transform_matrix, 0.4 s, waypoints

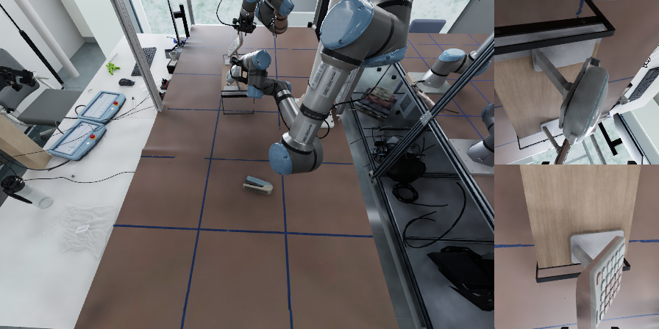R 454 -305 355, 21 -49 -85, 98 6 20, 42. L 454 6 337, 37 -76 -53, 91 18 38, 71. Camera 371 1116 1007, 2 -56 -83, -100 -4 0
right matrix: 0.049 0.977 0.206 0.454 0.872 0.059 -0.486 -0.305 -0.487 0.203 -0.849 0.355; gripper: 0.042
left matrix: 0.191 0.908 0.373 0.454 0.625 0.181 -0.760 0.006 -0.757 0.379 -0.532 0.337; gripper: 0.071

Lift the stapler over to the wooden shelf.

right matrix: 0.048 0.977 0.206 0.451 0.872 0.059 -0.485 -0.298 -0.487 0.204 -0.850 0.371; gripper: 0.047
left matrix: 0.195 0.908 0.372 0.437 0.627 0.176 -0.759 0.006 -0.754 0.381 -0.535 0.367
